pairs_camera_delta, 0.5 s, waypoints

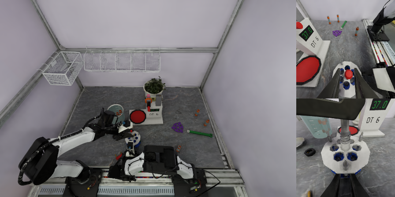R -104 319 840, 0 -48 88, 100 3 1, 23. L -103 217 799, 86 29 42, 6 77 -64, 29. Camera 886, 0 -64 -77

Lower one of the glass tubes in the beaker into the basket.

R: position x=+0 y=+11 z=-29 rotation rx=+0.5 ry=+0.1 rz=-0.2 grip=+1 | L: position x=-26 y=-15 z=-20 rotation rx=+0.0 ry=+0.5 rz=+0.2 grip=+1
